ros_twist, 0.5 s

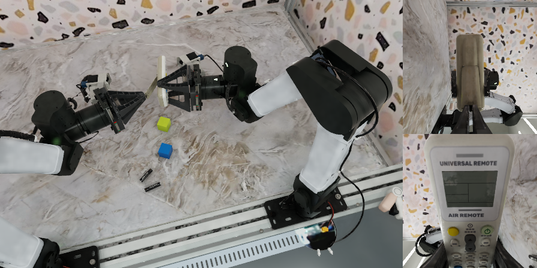R 309 -22 173, 17 99 -1, -2 -1 -100, 48. L 303 36 174, 30 -95 -1, 1 -1 100, 5. Camera -126 -4 698, 49 -12 -86, -25 -97 0

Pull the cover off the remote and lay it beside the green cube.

right_twist: {linear: {x: -0.001, y: 0.001, z: -0.001}, angular: {x: 0.00, y: -0.01, z: 0.00}}
right_gripper: {position: 0.004}
left_twist: {linear: {x: -0.024, y: 0.023, z: -0.001}, angular: {x: 0.00, y: 0.00, z: 0.01}}
left_gripper: {position: 0.002}
